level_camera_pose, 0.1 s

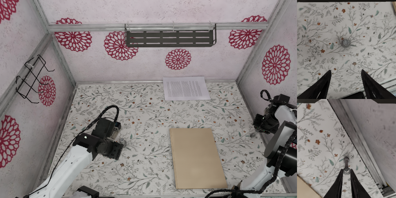R 565 803 456, 11 98 19, 85 0 -53, 18. L -168 765 336, 13 93 34, 93 0 -36, 70. Camera 882, -1 77 64, 100 1 0
R641701364511598519585500447018 L458691334513593534593500464070

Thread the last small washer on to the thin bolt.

R641703364510598517585500447012
